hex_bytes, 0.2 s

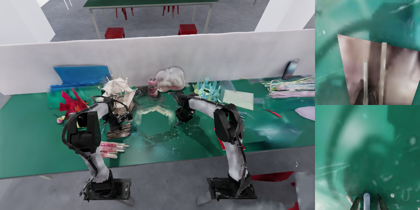R 152 810 519, -4 99 11, 63 11 -77, 18. L -249 808 464, 21 98 6, 33 -1 -95, 4. Camera 825, -1 78 63, 100 1 0

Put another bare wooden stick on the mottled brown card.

7F681A81D802806800CD5800800800800800800FF6
